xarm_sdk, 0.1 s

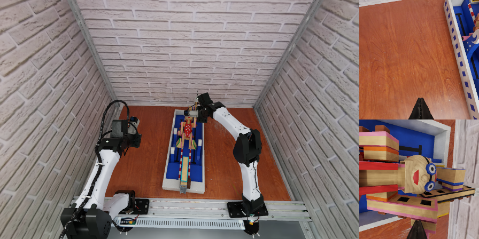R 505 -64 154, 49 23 -84, 87 -3 49, 0. L 299 285 213, 63 -12 -77, -18 -98 0, 0. Camera -118 50 890, 63 1 -78, 2 -100 1
right.set_servo_cartesian([504.7, -63.6, 154.2, 149.6, -12.2, 95.3])
right.set_gripper_position(0)
left.set_servo_cartesian([298.6, 285.1, 212.5, 179.8, -40.0, -10.3])
left.set_gripper_position(0)

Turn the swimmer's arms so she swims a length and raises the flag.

right.set_servo_cartesian([534.8, -62.0, 143.5, 147.0, -16.4, 99.9])
left.set_servo_cartesian([298.5, 285.2, 212.5, 179.9, -40.0, -10.4])
